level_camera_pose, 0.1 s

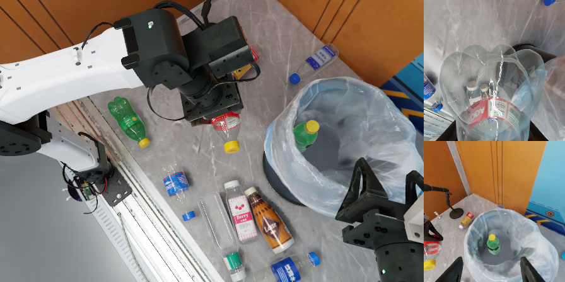R 217 337 60, 19 38 90, 97 7 -23, 63. L 23 514 217, 37 93 -1, 91 -36 22, 56. Camera 747, 0 96 30, 100 0 0
R554584265519538590597507477063 L506629304537593499591464522056

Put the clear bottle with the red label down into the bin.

R547576257516518597598506483063 L515618298551585492584452523051
